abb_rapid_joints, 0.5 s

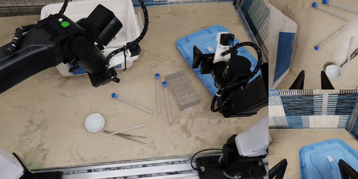R joints -2 88 12 70 -4 2, 368 -305 126, 99 4 -12, 3 -100 -3, 94. L joints -47 92 84 -61 -4 26, 257 41 178, 27 -21 -94, -93 -32 -20, 30. Camera -119 -1 714, 51 -5 -86, -9 -100 0
T_ROB_R: MoveAbsJ [-1.9,88.0,11.7,70.5,-4.0,1.5], vmax, fine, tool0;
T_ROB_R: g_MoveTo 94.0;
T_ROB_L: MoveAbsJ [-47.3,92.0,84.4,-61.2,-4.4,25.7], vmax, fine, tool0;
T_ROB_L: g_MoveTo 29.7;

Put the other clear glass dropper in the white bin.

T_ROB_L: MoveAbsJ [-54.1,86.7,69.9,-49.2,0.8,19.5], vmax, fine, tool0;
T_ROB_L: g_MoveTo 29.8;
